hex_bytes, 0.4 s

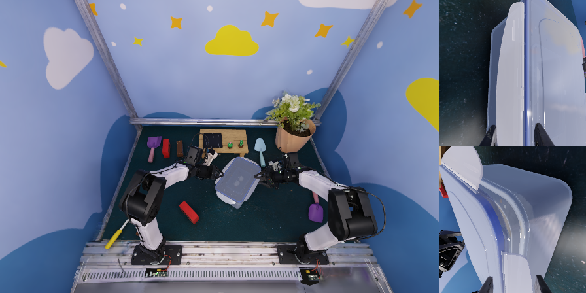R 210 789 436, -73 63 24, 55 77 -34, 32. L 18 793 460, 77 61 17, 62 -68 -39, 30. Camera 880, 2 78 63, 100 -2 0

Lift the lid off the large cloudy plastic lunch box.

7FD8048008188007FEB398078038077F47F47FCB93
